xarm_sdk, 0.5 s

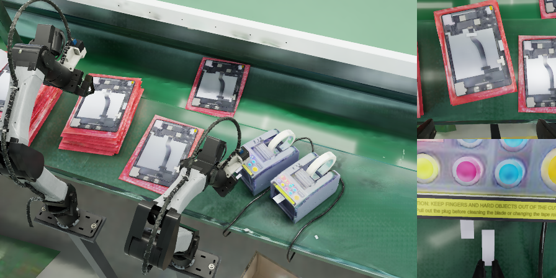R 246 -257 86, 45 -33 -83, -56 -83 3, 8. L 281 232 308, 46 0 -89, -2 -100 -1, 93. Camera -379 -421 1203, 55 21 -81, 33 -94 -1
right.set_servo_cartesian([246.1, -256.9, 85.9, 178.2, -34.0, -33.2])
right.set_gripper_position(74)
left.set_servo_cartesian([280.5, 231.9, 308.1, -179.5, -27.5, -1.5])
left.set_gripper_position(850)

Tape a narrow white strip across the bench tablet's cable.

right.set_servo_cartesian([238.6, -224.3, 74.8, 175.7, -29.2, -17.7])
right.set_gripper_position(46)
